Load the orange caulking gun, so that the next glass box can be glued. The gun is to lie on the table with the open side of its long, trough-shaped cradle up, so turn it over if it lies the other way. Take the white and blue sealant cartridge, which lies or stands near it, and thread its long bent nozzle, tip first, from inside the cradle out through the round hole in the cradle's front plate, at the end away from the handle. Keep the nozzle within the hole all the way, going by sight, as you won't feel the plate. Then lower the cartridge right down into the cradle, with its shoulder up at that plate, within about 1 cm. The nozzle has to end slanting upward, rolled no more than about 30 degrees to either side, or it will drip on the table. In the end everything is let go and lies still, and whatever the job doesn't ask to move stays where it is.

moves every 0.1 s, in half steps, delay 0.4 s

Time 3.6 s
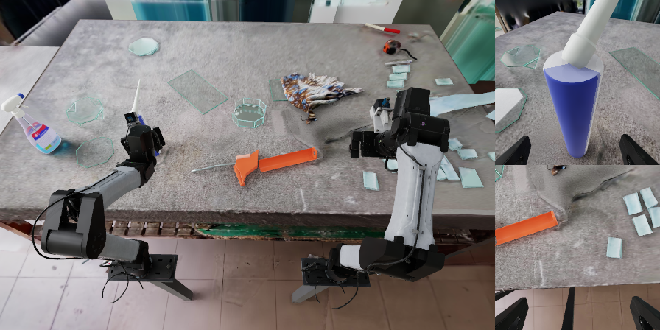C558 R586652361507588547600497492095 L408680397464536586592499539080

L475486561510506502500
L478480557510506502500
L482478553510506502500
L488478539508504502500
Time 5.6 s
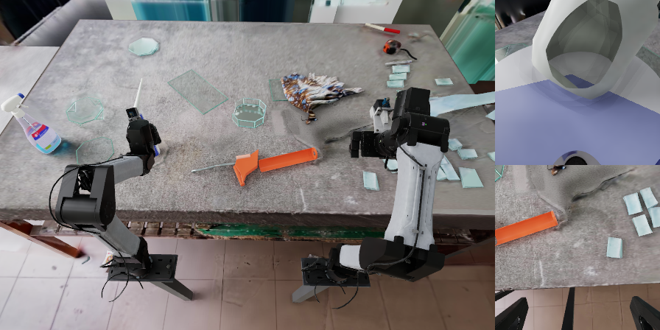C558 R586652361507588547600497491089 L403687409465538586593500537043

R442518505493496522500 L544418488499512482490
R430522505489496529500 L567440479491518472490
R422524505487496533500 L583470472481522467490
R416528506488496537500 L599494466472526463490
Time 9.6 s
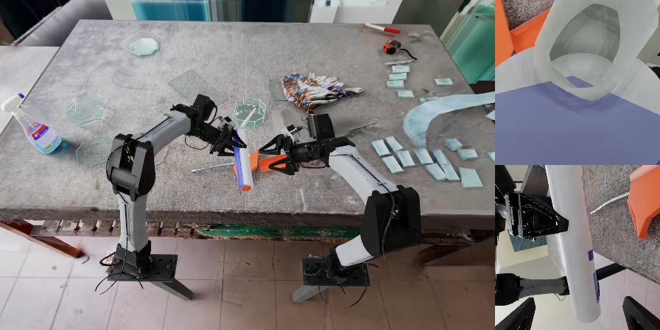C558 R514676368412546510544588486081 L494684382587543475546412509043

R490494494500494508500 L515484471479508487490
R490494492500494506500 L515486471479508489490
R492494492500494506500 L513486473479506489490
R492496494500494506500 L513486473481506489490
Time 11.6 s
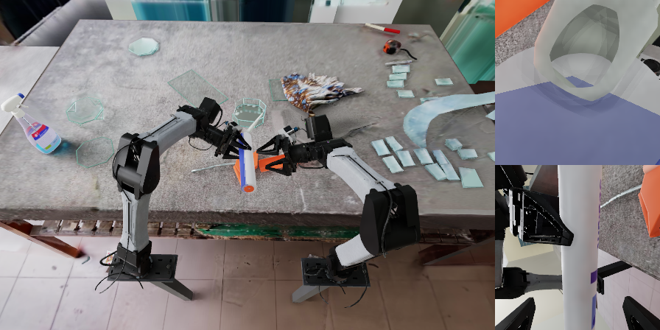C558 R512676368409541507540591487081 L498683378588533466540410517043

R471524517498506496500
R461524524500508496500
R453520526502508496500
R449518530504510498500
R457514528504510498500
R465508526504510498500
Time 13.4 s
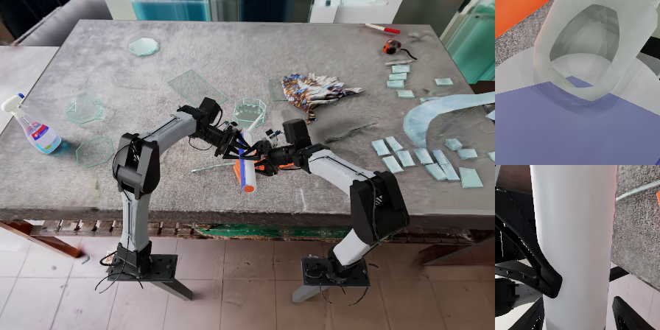C558 R498683369409542505541590487043 L499683378588533466541410517043

R502494510 L500498500500498500532
R502494508 L500498498500498500532
R500490506 L498498500500498500521
R496480502506496506490 L498502498
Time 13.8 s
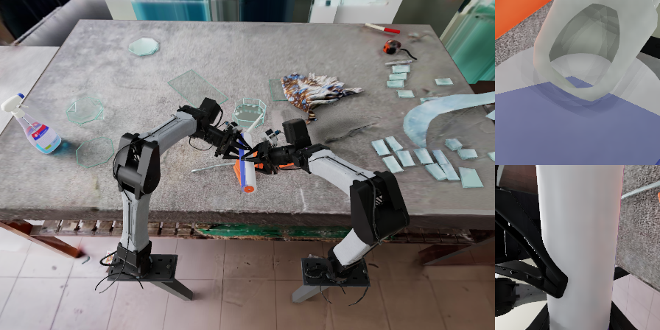C558 R498683369409542505541590487043 L499683378588533466541410517043

R494478500508494508490 L496502496
R494478500508494508490 L498502496
R494480498508494508490 L486498499
R494482498508494508490 L476492505
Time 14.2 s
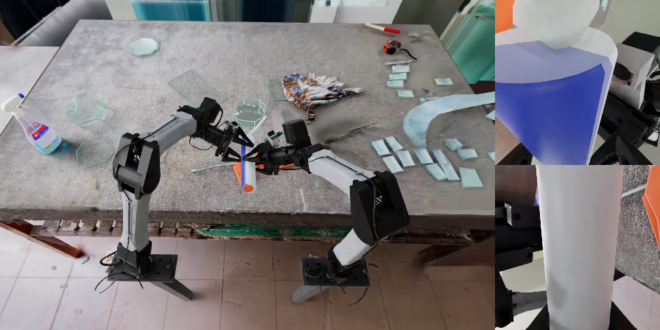C558 R499685370412546508544588482043 L499683379588532466539410517073

R494484498506494506490 L457482514
R496486498506496504490 L437474527
R502492502498500500490 L444478545502498500500
R506496506492506498490 L460502550496496500500
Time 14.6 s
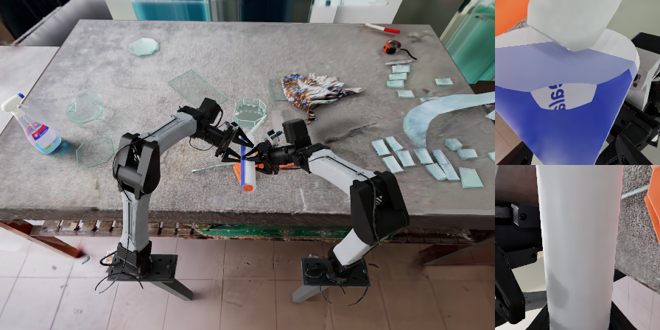C558 R499684371411545508543588483043 L498683378588532466540410518073

R512500507482512493490 L502532546490494502500
R516504509473516489490 L536542548490492500500
R520510509471518487490 L546536548494492498500
R525516513467522485490 L560536555498490496500
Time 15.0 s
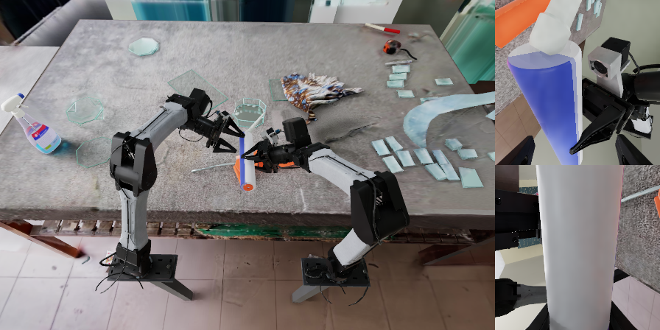C558 R498682371410543508542590486043 L490675386590533471537408513073

R529524515463526484490 L573542559498490496500
R531526517459528482490 L579546565500488496500
R533528519457528480490 L581554568498486498500
R533530519455528478490 L581556572500482498500
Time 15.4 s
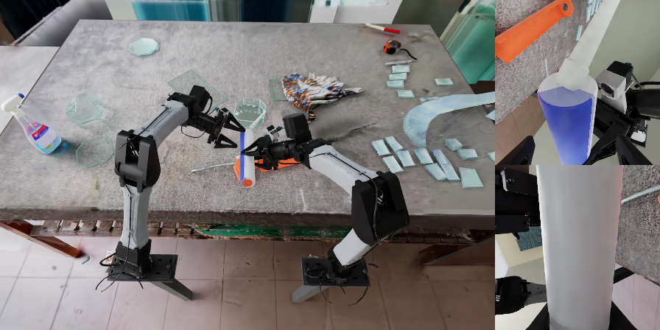C558 R499679372411544508542588478043 L494678392591532475536408517073

R533538517455528478490 L581552576502480500500
R535544516449532476490 L582546578506480498500
R539548516443534474490 L582542582508478498500
R535546512453528478490 L561534565508482500500
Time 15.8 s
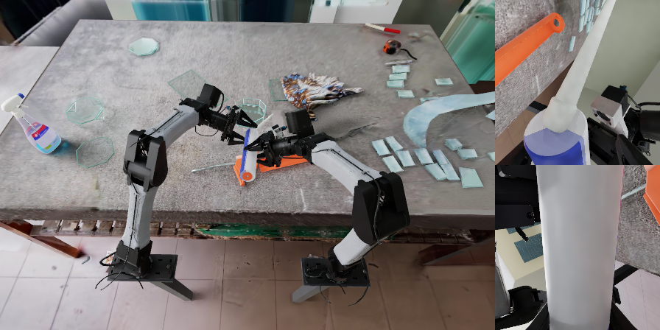C558 R501677375413549510543583464043 L505682398593528478532407519073

R536546510449530476490 L547528556508484500500
R538550508445532474490 L536524548506486500500
R542552510437534473490 L526520543508488500500
R546560506431536471490 L518520535508490500500
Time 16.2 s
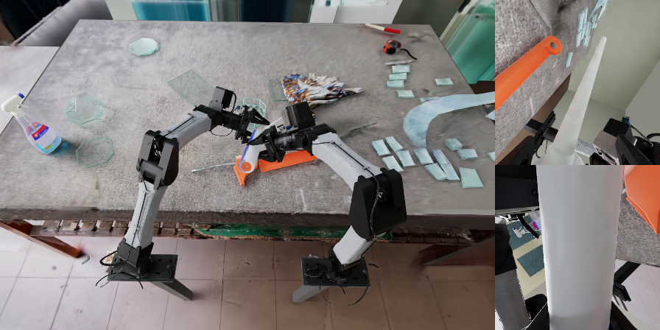C558 R504677378418555511542573447043 L516687406595527484530407521073

R550566502429538469490 L513520525506492502500
R552570498426540467490 L511518522506494502500
R556576496428538467490 L511518520506496502500
R556578494431536469490 L511516518506496500500
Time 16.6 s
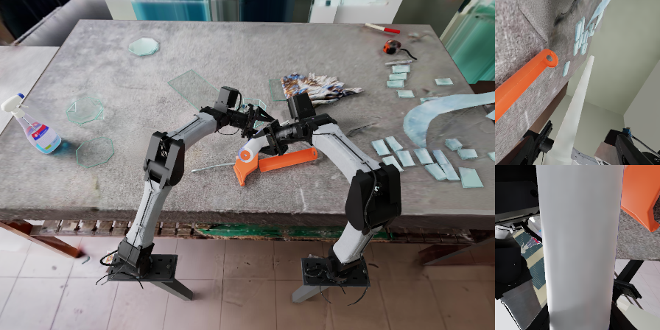C558 R507676383421561511539562432043 L520688409596526488528407521073

R554580492443530472490 L509520514504496502500
R548576488453524476490 L506524508
R539568484463518480490 L504520504
R533564485469514483490 L502510502
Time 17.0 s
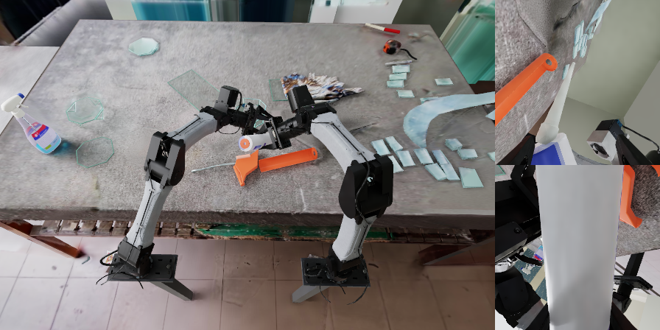C558 R512680386428569506532541415043 L520687411596526489528406520073

R531562485473510485490
R531564483475508485490 L498494500
R529568483475508485490 L498494500
R527568481475506487490 L498494500
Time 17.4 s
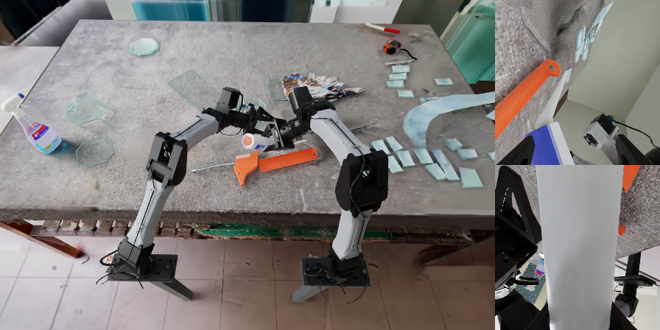C558 R515685386431573503528531409043 L521691412596527491529406520073

R527568481477506487490 L498494500
R527568481479506487490 L498494500
R525562481479506487490 L500494500
R523556481479504487490 L498494500
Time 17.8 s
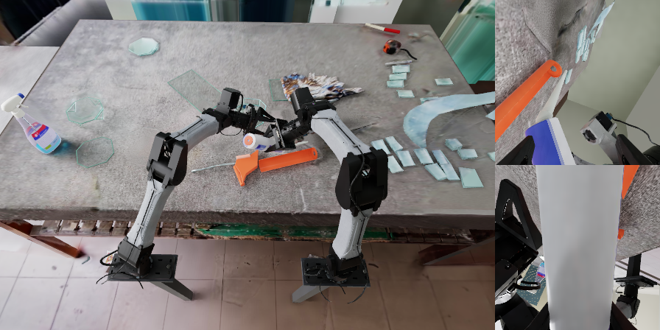C558 R516687387432573503527529408043 L521691412596528491529406520073

R521550481479504487490 L500494500
R521550481479504487490
R521548479479506487490
R521546479479506487490
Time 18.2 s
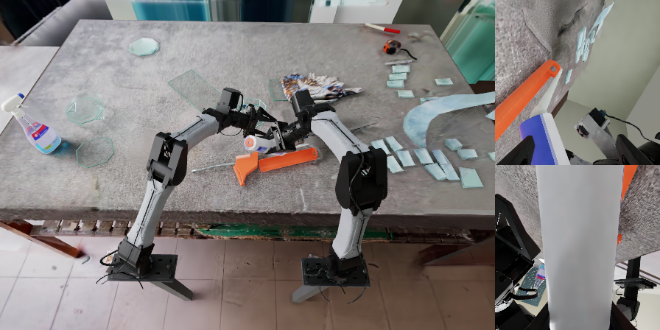C558 R517689387432573503527528408043 L521691412596527491529406520073

R521542479481504489490
R517534481484504491490
R509520486488502495490
R504506490494502498490
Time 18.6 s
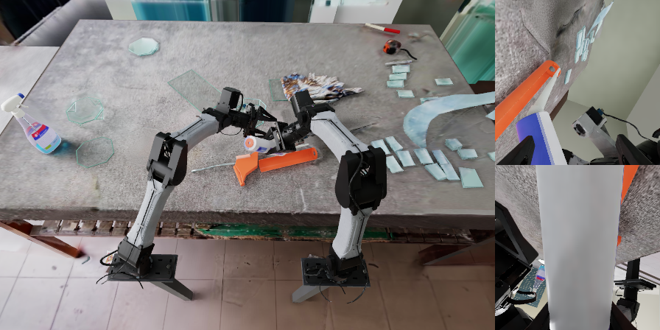C558 R518691387433574502527527407043 L521690412596527491529406520073

R500498496
hold
R498496500
R498496500
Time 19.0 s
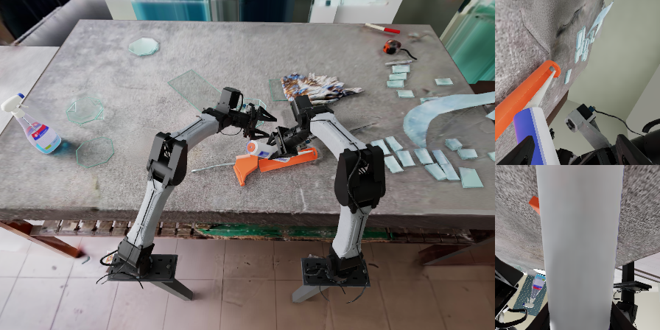C558 R520695384436577498526519405043 L521690412596527491529406520073

R498496500
R498496500
R498494500
R498494500
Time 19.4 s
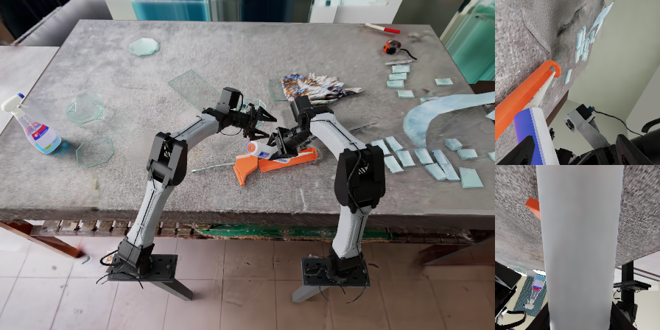C558 R520696384436577497526518405043 L521690412596528491529406520073

R498494500
R498494500
R498494502
R498494502
R498494502
R498494502
R498494500
R498494500
R498494500504498504490
R500496498504498504490
R502496498504498506490
R504498498504498506490
R506498500504498506490
R508504498500498504490
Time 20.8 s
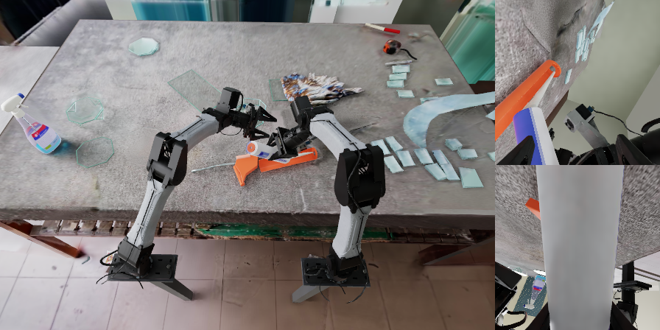C558 R520696384436577498526518405043 L521690412596528491529406520073

R510510496496498504490
R516506499498496502490
R522504505500496502490
R530508507
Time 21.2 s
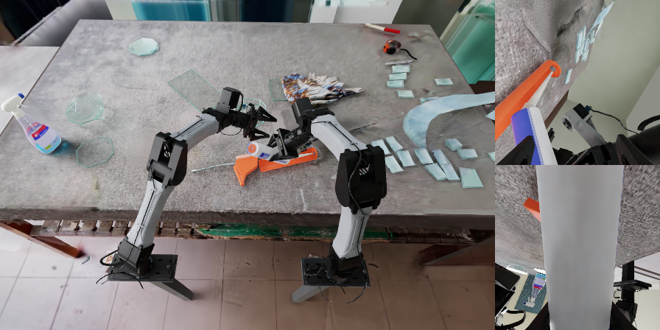C558 R521697384435576498525519405043 L521690412596528491529406520073

R536510510
R539514512498498498490
R541518514498498496490
R539526514496496494490
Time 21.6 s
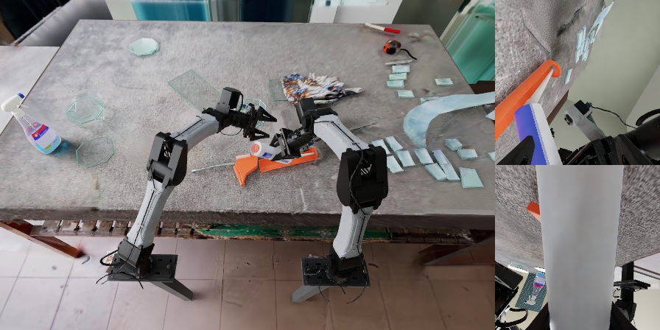C558 R524697385434575499525520405043 L521690412596528491529406520073

R539530514496496492490
R539534512496498490490
R536534510496498490490
R530532511495498488490
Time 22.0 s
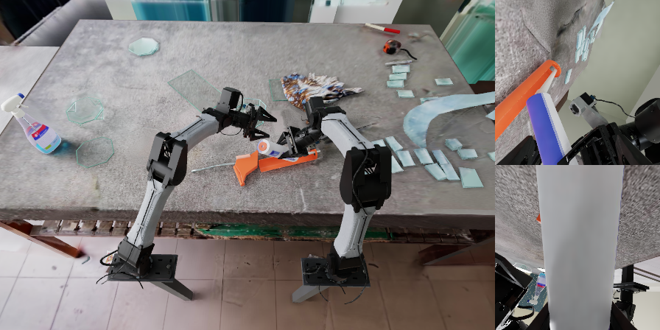C558 R530696387434575501524522406043 L521690412596528491529406520073

R527532511495498488490
R525534511497500488490
R525532511497500488490
R525532511497500488490
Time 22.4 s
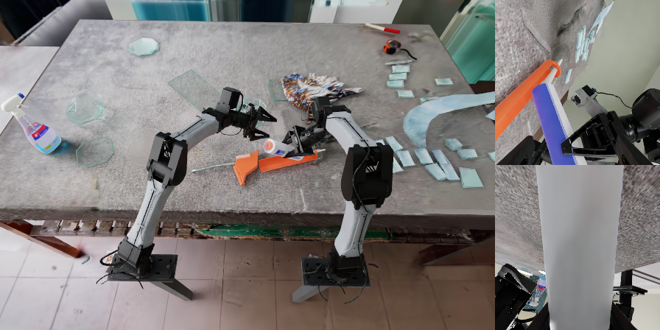C558 R535698389435576501524523406043 L521690412596527491529406520073

R522532509495500488490
R518532507496500490490
R514528505494500492490
R510526504494500494490
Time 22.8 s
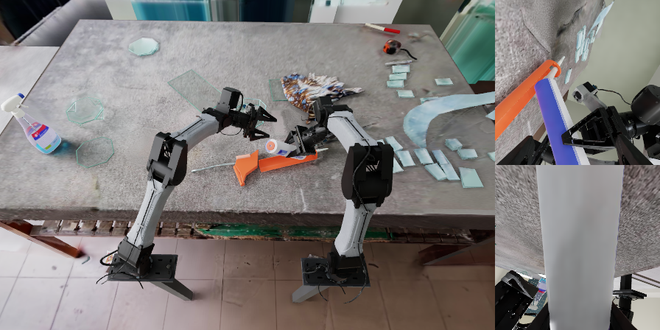C558 R537698390437578502525523406043 L521690412596527491529406520073

R508526504494500494490
R508524504494500494490
R508524504494500494490
R508526504494500494490
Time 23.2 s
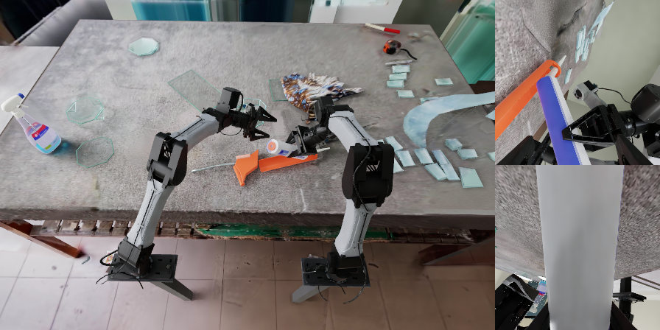C558 R538699390438578503525523406043 L521690412596527491529406520073

R508526504494500494490
R508524504494500494490
R508522504494500496490
R506512502
R504504500
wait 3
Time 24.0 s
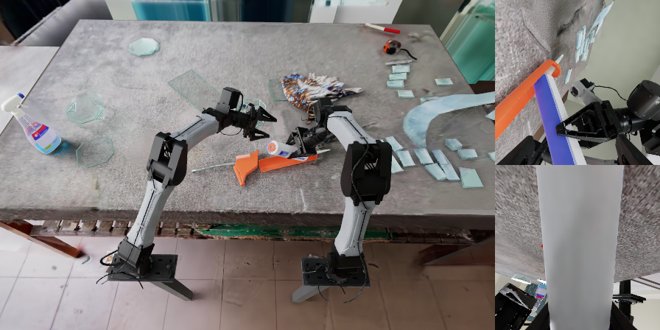C558 R539702390439579501525520405043 L521690412596527491529406520073

hold
R504500502504502496490
R506500504506504492490
R510506506507506486490
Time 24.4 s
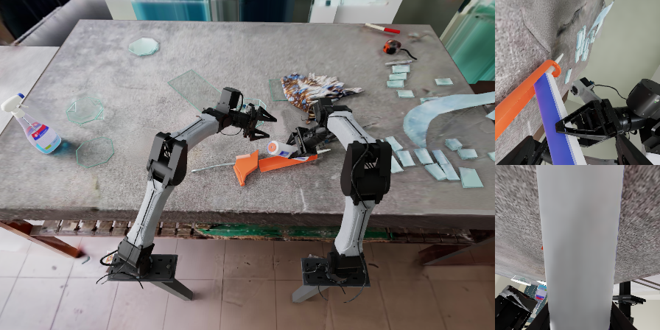C558 R539702391440580501525520405043 L521690412596527491529406520073

R510512506509506484490
R510516506511508479490
R510514506511508477490
R506512504511510475490
R506514504511510473490
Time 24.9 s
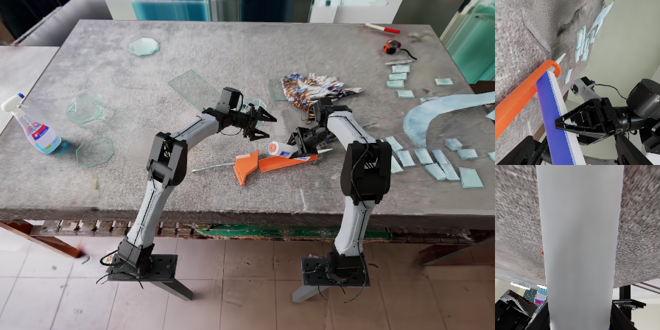C558 R541704391444583503525520405043 L521690412596527491529406520073

R508516506513510473490
R508516506511512473490
R510518508511512471490
R510520508511514471490
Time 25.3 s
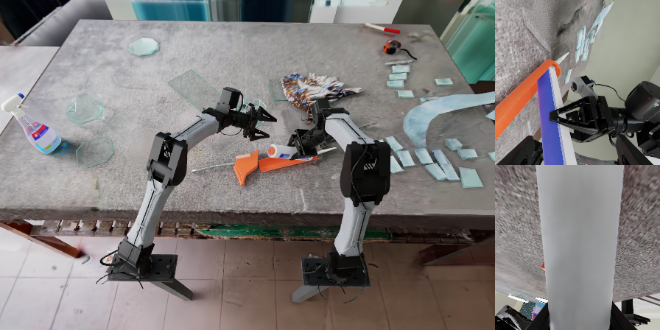C558 R542707392452588506525521405043 L521690412596527491529406520073

R510524506511514470490
R512528505511514470490
R514532507509514470490
R516534507509514470490
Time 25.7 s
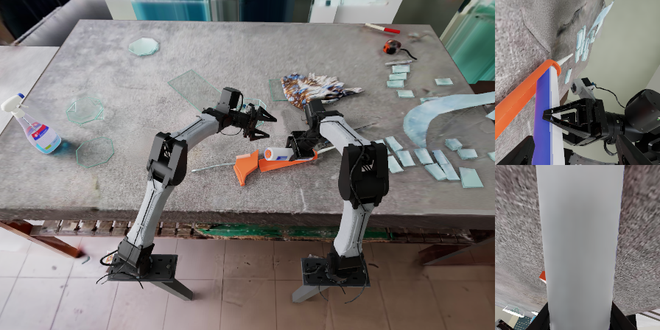C558 R541709393462592510525521405043 L521690412596527491529406520073

R516536505509514470490
R514536505509514470490
R510536504507514470490
R508536504507512472490
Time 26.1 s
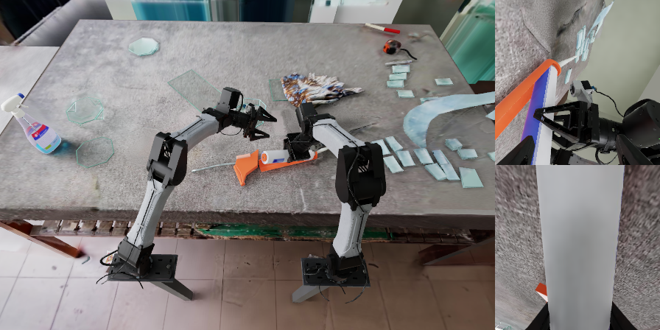C558 R541712393473595514526521406043 L521690412596527491529406520073

R510532506507512478490
R510530506507510478490
R510530506507510478490
R508524504505508480490
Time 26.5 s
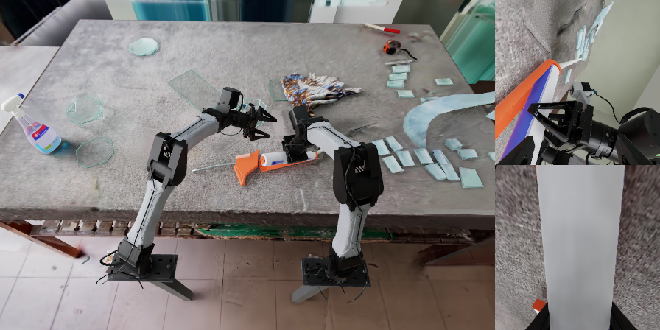C558 R541715394485597518525521406043 L521690412596527491529406520073

R504520504505506484490
R504514500504506490490
R504510500504504492490
R504508500504504494490
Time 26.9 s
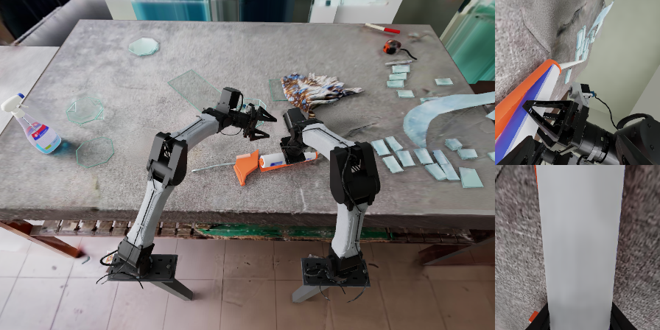C558 R541717394493598520525522406043 L521690412596527491529406520073

R504510500504504494490
R504510500504504494490
R504510500504504494490
R504510500504504494490
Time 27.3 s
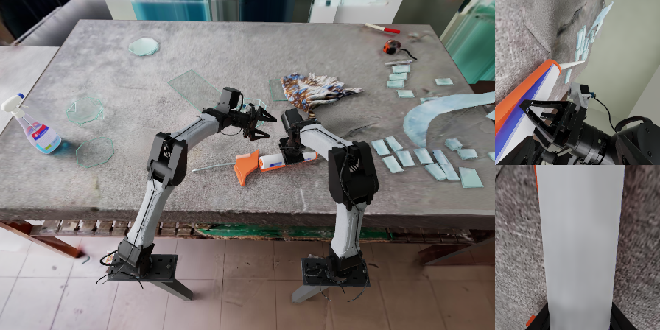C558 R541717394494598521525521406043 L521690412596527491529406520073

R504508498502504494490
R504506498
R504504498
R504502498
R504502496
R502502496
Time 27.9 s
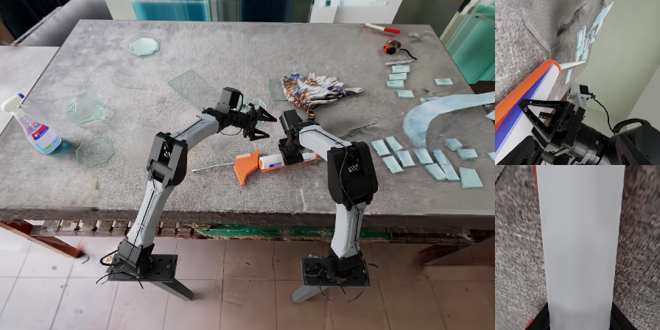C558 R541718395496597522524523406043 L521690412596527491529406520073

R502502496
R502502496
R502502496
R502502496
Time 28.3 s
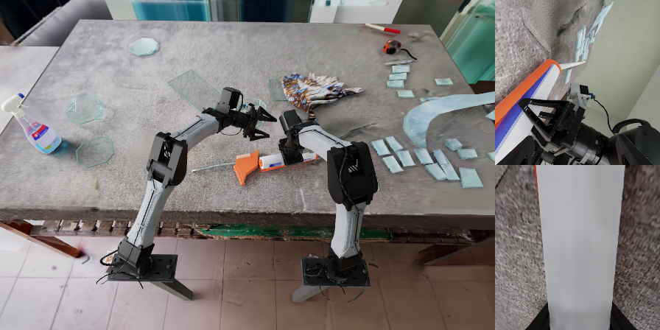C558 R542718395497597523524523406043 L521690412596527491529406520073

R502502496
R502502496
R502502496
R502502496
hold
R504502498
R506502500496500498490
R506502500
R504502498
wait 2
R498500504498500500520
R498500502498500502520
R498498504500500502515
R496498506
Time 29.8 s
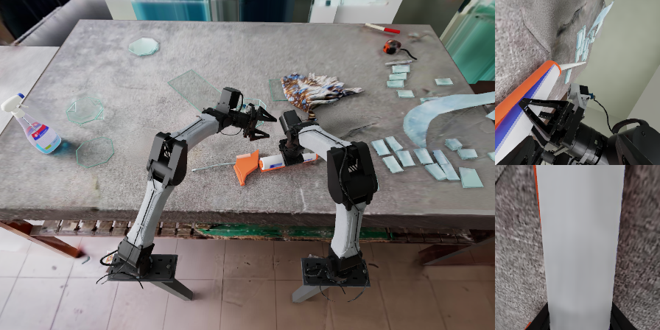C558 R542718394498598521524521405043 L521690412596527491529406520073

R496496508
R496496508
R498484504
R498472500
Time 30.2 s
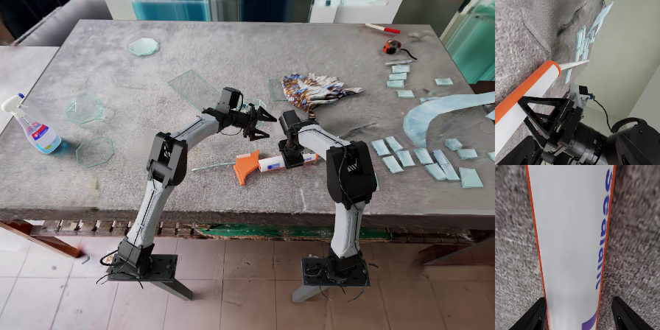C558 R543719393499598519524519405061 L521690412596527491529406520073

R500440492
R501410482
R503384472
R504368466
R504388464
R504418464
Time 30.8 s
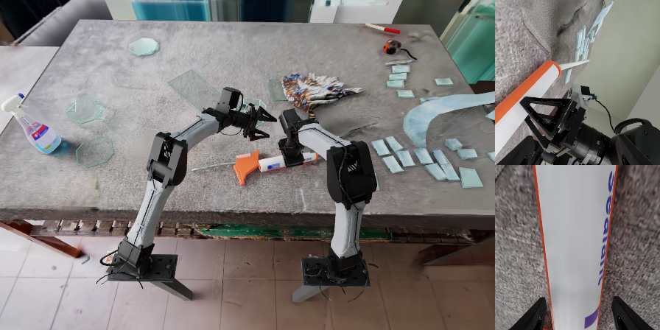C558 R542715393499598518524518405061 L521690412596527491529406520073

R505456468
R503476474
R501482482
R499480488
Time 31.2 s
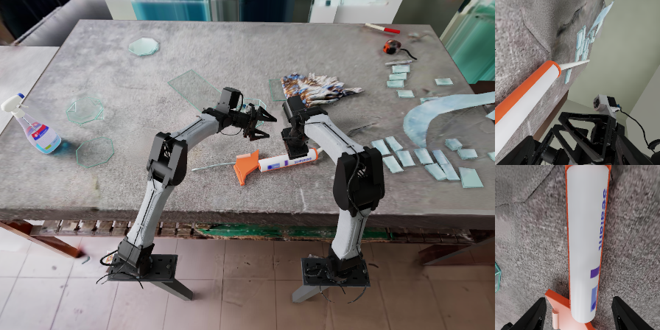C558 R543698392498597522523522405061 L521690412596527491529406520073

R498478492
R498478494
R498482496
R498490498
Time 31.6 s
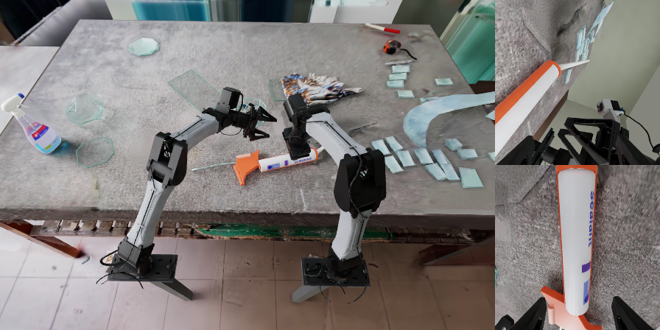C558 R544698389499598519524518405061 L521690412596527491529406520073

hold
R498504500
R498504500
R498504500
